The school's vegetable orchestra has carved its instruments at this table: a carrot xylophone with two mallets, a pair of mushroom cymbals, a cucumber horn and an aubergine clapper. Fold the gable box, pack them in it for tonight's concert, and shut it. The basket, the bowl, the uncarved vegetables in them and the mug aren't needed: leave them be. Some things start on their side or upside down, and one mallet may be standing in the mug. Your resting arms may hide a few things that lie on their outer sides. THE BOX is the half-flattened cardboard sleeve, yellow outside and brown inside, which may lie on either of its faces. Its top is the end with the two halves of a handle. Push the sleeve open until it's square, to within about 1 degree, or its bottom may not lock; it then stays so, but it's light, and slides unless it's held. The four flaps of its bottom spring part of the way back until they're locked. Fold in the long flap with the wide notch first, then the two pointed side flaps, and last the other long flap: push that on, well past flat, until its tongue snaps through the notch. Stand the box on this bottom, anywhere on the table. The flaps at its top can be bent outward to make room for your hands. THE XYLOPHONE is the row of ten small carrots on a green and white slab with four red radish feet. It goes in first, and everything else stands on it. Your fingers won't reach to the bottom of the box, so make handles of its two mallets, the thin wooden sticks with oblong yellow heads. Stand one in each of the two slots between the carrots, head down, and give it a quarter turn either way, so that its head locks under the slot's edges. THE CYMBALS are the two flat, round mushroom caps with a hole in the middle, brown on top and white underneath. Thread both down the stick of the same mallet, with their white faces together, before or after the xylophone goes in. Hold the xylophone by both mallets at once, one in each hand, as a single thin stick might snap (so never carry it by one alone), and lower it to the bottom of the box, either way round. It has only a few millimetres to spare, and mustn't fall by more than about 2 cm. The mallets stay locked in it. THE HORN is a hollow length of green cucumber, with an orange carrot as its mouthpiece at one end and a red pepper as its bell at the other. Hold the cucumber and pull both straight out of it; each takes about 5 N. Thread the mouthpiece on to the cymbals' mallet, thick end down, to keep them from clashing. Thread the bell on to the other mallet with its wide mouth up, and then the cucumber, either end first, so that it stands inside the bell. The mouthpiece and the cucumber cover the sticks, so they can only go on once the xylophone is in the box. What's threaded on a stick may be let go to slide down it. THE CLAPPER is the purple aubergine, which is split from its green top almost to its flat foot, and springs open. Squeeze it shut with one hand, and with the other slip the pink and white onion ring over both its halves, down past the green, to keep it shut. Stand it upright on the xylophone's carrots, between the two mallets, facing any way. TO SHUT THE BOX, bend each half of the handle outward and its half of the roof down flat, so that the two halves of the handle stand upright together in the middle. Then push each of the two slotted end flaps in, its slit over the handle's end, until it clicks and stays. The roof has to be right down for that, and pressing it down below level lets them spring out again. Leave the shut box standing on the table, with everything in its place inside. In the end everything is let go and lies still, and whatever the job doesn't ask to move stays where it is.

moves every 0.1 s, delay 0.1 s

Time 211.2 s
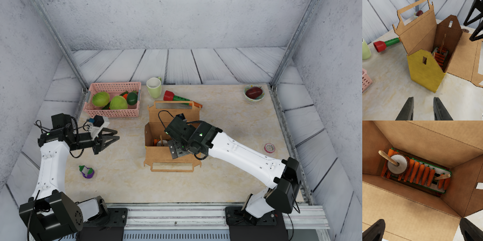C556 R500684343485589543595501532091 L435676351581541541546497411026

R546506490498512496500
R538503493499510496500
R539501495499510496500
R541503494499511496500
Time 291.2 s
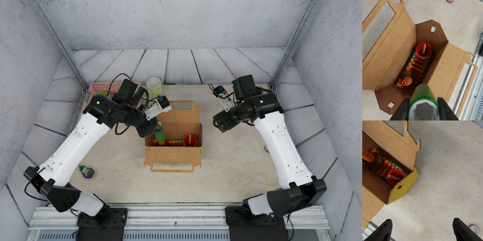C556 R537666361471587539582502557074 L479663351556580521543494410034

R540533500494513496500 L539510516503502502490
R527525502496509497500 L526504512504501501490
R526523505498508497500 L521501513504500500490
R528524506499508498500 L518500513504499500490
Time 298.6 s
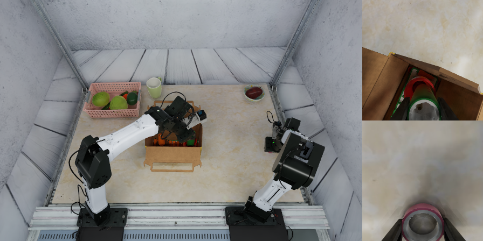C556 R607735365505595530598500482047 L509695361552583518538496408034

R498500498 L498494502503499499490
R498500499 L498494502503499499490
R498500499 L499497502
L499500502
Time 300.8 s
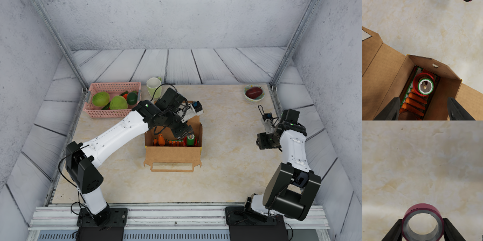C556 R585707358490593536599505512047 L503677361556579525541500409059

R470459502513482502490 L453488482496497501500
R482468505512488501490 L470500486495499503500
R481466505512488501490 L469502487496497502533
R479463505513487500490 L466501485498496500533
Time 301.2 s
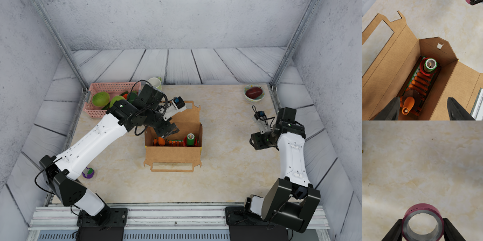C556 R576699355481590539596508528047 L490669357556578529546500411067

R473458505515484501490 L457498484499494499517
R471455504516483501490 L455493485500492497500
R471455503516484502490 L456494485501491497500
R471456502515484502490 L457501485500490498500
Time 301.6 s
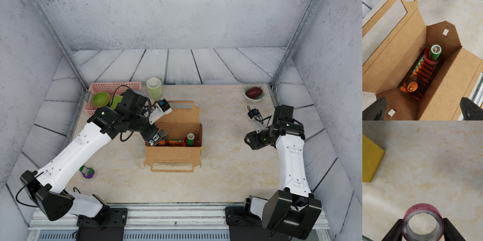C556 R567691354474587541590507542047 L477668353554576535553500415092

R480466504513488502490 L472504489498493499500
R480466504513488502490 L472504491499492498500
R478464503514488502490 L468506491498491498500
R472458502515485502490 L459507488499488497500
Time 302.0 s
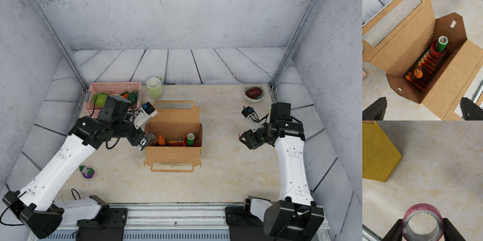C556 R560684352466584542584507554047 L465667350553574541561501421092

R479463504515489502490 L471502491499492497500
R489472506512493502490 L472503489499493497500
R497482507510497501490 L470509489499493497500
R499484508509498501490 L461514486498491498500
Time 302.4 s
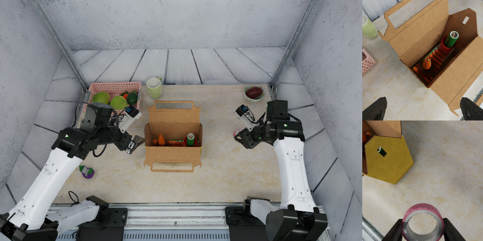C556 R554678351461581543578505562047 L456666348550571549569501427092

R500484509509498500490 L474509488499495498500
R500484510509498500490 L477509487500496498500
R501485509509499500490 L475516487499496498500
R501489508507500500490 L465521486499493498500
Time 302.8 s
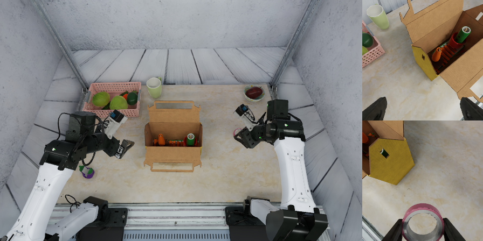C556 R553676351460580544577504564047 L443669344546569556577500437092

R501493505505500500490 L477513489500497498500
R501496504 L481514487500499498500
R501499502 L479517486501499498500
L470523485500496497500
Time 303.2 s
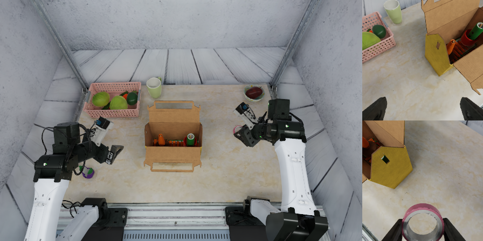C556 R553674352459578548576501564047 L433671341541566563583501444092

L481517487
L485515487500502497500
L483516486502502497500
L474520483502498496500
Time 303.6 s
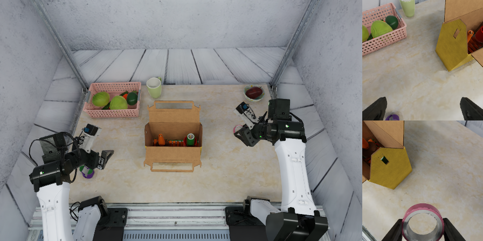C556 R553674353459577548577500564047 L423676339535565568588502453092

L486515486501502496500
L490513486503505496500
L488515487504504495500
L477519485504499494500
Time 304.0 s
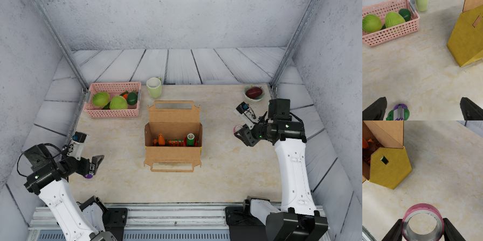C556 R553674353459577548577500564047 L410682335527563573593503462092

L489514489503502494500
L492513491505504494500
L490515491507503495500
L483518489507499494500
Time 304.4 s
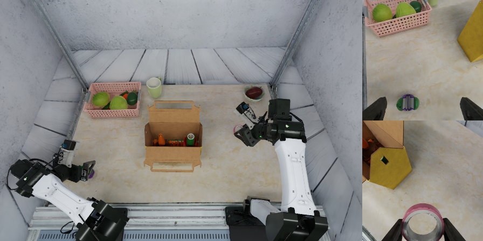C556 R553674353459577548577500564047 L401688331524562575595502468092

L484524491508499494500
L487526494510501495500
L491523496510501496500
L491525498511501497500
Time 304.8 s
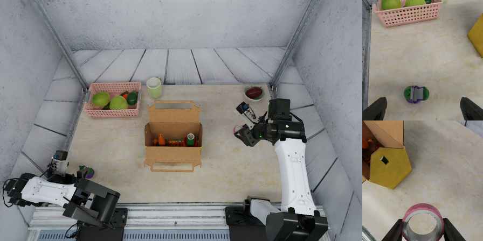C556 R553674353459577548577500564047 L393698327523559578596498473092

L492526499511500498500
L494525499511500498500
L496515501509500499500
L496510502509500500500
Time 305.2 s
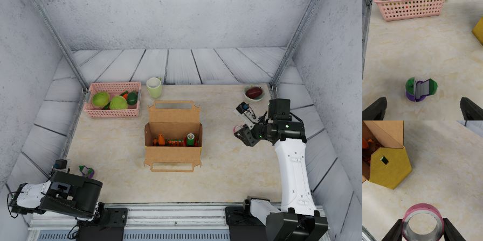C556 R553674353459577548577500564047 L389709325524554581596496474092

L497509502509499499500
L499510501508499496500
L500509502507499495500
L500505502507499496500
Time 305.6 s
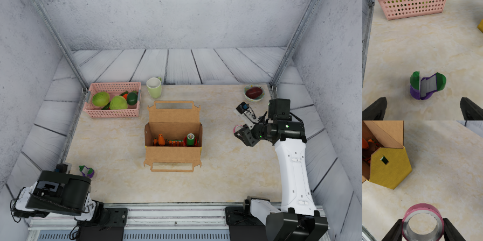C556 R553674353459577548577500564047 L387714325523551583596500473092

L501503502507498496500
L502503502506498495500
L504502502506498494500
L504503502506498493500
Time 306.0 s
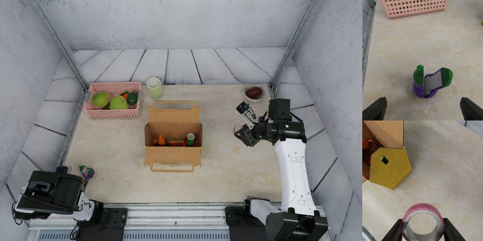C556 R553674353459577548577500564047 L386717324522550584596502473092

L505500502506498493500
L505498502505498494500
L506495503505498494500
L507494503505498493500
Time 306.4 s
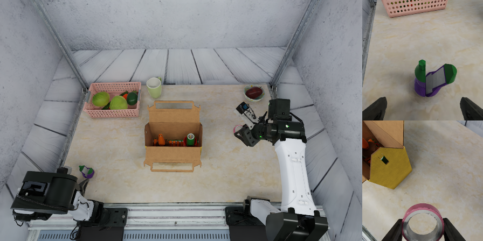C556 R553674353459577548577500564047 L385719324522549584596503473092

L508494503505498492500
L508494503505498492500
L508494502504499492500
L507495502503499494500
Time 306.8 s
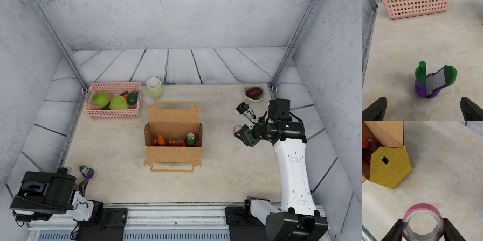C556 R553674353459578548577500564047 L385719324522546586597502474092

L504496501501499496500
L502498500
hold
hold
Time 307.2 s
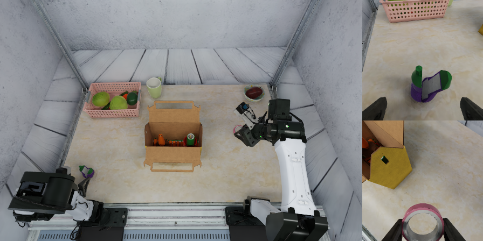C556 R553674353459578548577500564047 L387717325523544587597498475092

hold
hold
L501509504500500501489
L502518509500500501489
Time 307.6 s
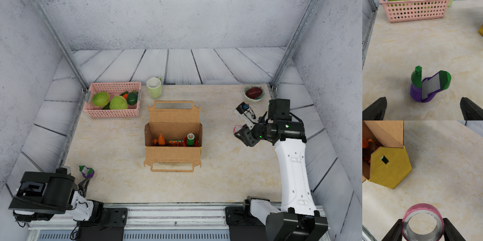C556 R553674353459578548577500564047 L387717325523544587597497475090

L502524513500500501493
L498524514
L493518512500499503500
L491514511500499504500
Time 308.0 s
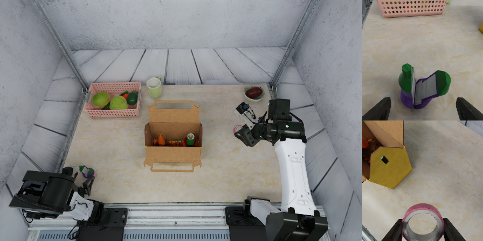C556 R553674353459578548577500564047 L390724328525544586597495475082

L492511511501499504500
L494510511501499503500
L494507509501499503500
L493506509501499503500
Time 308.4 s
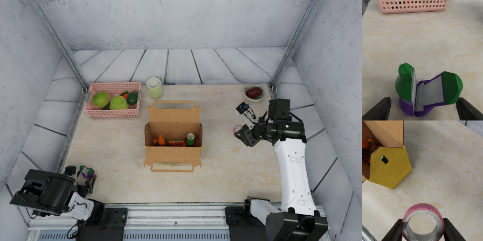C556 R553674353459578548577500564047 L390727330524545586597495476082

L493505509502500503500
L495505510502500503500
L496506510502500503500
L496504508501500503500
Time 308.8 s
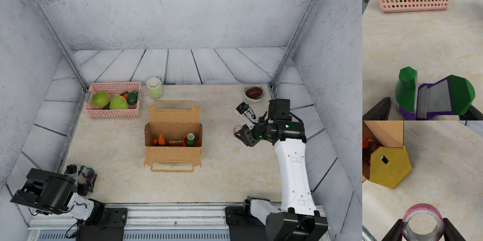C556 R553674353459578548577500564047 L390728332523545586597495476082

L494502506501500503500
L493500504501500504500
L495500504501501504500
L496500503501501503460
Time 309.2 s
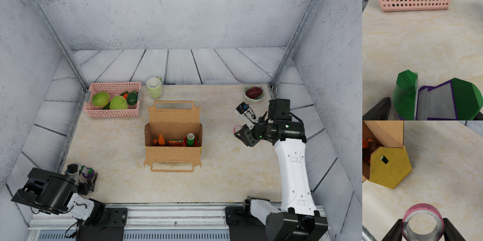C556 R553674353459578548577500564047 L390730333523545586597495477082

L496500503501501504460
L496500502501501503460
L498501501500501502460
L499502501500501501460
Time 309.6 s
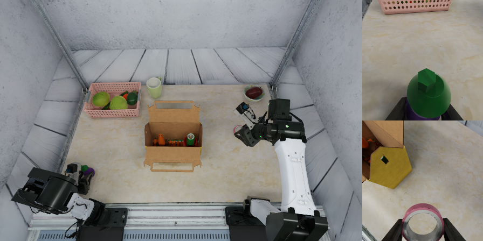C556 R553674353459578548577500564047 L389729333522544587597497477041

L499502500500500501460
L499502500499500500460
L500502499
hold
